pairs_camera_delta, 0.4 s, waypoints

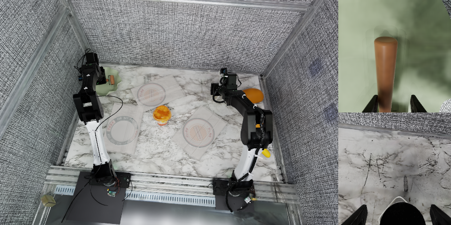R 292 -151 1106, -5 -30 95, 100 -4 4, 76. L -422 -215 1176, -12 1 99, -18 -98 -1, 39. Camera 983, 2 -48 -87

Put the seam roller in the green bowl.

R: position x=+0 y=+0 z=+0 rotation rx=-0.4 ry=+0.1 rz=+0.3 grip=-42 | L: position x=+2 y=+1 z=-13 rotation rx=+0.1 ry=+0.3 rz=+0.4 grip=+1
